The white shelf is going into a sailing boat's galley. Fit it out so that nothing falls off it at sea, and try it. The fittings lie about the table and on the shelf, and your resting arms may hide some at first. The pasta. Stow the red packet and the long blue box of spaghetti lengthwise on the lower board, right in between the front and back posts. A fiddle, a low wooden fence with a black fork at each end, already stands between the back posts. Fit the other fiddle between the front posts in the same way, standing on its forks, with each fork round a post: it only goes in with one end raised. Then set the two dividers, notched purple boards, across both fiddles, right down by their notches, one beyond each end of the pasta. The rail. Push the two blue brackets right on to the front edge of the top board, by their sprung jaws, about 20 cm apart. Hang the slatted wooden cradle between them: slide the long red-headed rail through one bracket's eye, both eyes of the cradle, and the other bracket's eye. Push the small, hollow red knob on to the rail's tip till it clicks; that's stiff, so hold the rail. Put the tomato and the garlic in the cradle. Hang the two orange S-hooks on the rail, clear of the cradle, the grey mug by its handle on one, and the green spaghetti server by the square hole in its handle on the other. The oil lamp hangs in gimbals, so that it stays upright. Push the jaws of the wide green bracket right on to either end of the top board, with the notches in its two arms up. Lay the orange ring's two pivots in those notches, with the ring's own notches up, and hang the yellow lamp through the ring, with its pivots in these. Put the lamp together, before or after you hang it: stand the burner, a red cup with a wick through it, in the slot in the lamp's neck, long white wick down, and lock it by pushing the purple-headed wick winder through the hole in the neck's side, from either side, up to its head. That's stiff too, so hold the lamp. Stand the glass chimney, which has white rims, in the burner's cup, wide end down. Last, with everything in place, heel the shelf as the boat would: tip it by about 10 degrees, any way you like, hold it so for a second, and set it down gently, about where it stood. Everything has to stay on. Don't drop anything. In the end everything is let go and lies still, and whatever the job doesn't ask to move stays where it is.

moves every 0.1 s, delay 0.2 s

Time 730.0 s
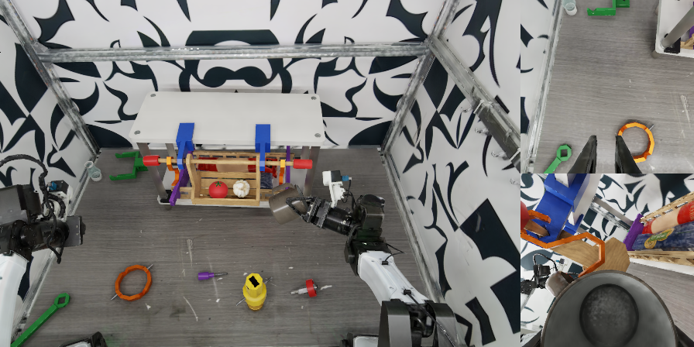C550 R517662362412507547530585544082 L386668347493582557599502510018

hold
hold
hold
hold
R500502499
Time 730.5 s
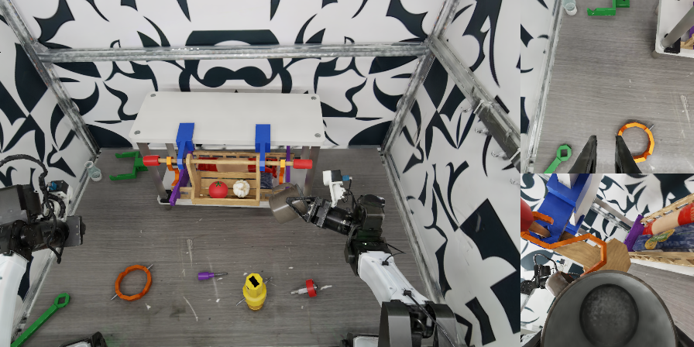C550 R517661362412507547530584544082 L386668347493582557599502510018

R500503502
R500504505499499499490
R500505508
R500506510499498499490
R500505512
R500503513501497499490
R500501512502497499490
R500501511503497499490
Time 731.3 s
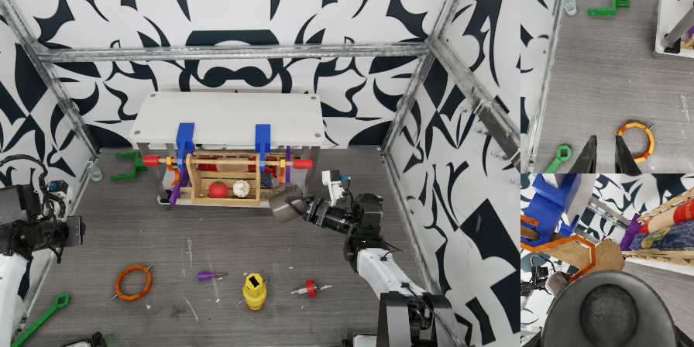C550 R517664364412508547530586542082 L386668347493582557599502510018

R499499507503498499490
R499499508503498500490
R499499509503498500490
R499499508502498500490
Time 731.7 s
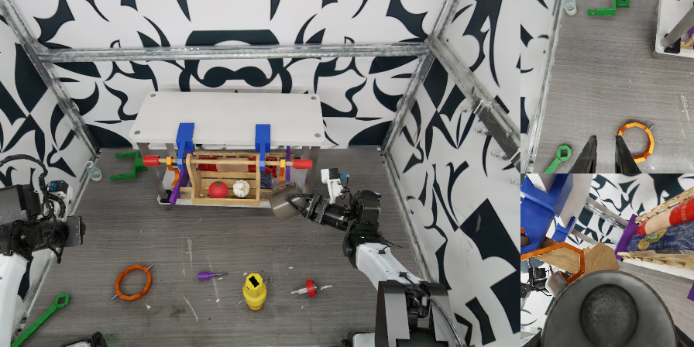C550 R517665366412508547531585542082 L386668347493582557599502510018

R499500509502498500490
R499499509502498500490
R499499509
R499499506
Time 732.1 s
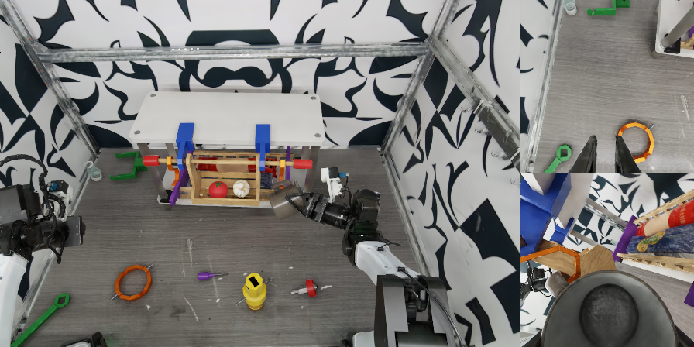C550 R517666368412508547531585543082 L386668347493582557599502510018

R499497504
R499497504
R499498504
R499498504
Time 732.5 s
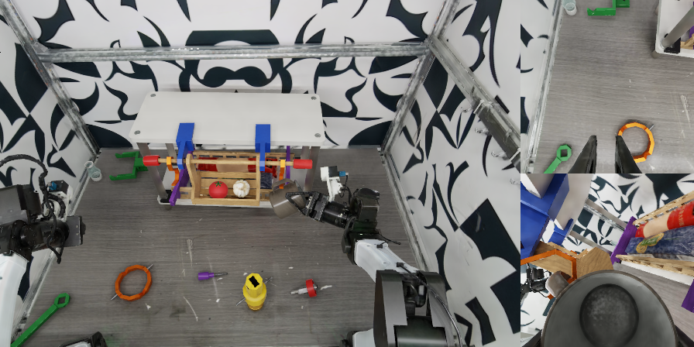C550 R518666369412508547531585543082 L386668347493582557599502510018

R499498504
R499498504
R499499503
R499499503
R499499503
R499499503
R499499503
R499499503
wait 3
